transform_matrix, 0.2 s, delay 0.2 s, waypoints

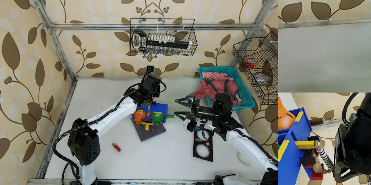R 295 -109 272, 32 94 -12, 26 4 96, 73. L 442 6 261, 82 -18 -54, -16 -98 8, 15. Camera -120 54 893, 63 2 -78, 1 -100 -2
right matrix: -0.911 0.263 0.318 0.295 0.338 0.036 0.940 -0.109 0.236 0.964 -0.122 0.272; gripper: 0.073
left matrix: 0.547 -0.162 0.822 0.442 -0.024 -0.984 -0.178 0.006 0.837 0.078 -0.542 0.261; gripper: 0.015

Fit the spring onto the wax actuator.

right matrix: -0.909 0.267 0.321 0.295 0.341 0.033 0.939 -0.109 0.241 0.963 -0.121 0.272; gripper: 0.072
left matrix: 0.564 -0.175 0.807 0.441 -0.025 -0.980 -0.195 0.003 0.825 0.090 -0.557 0.260; gripper: 0.000
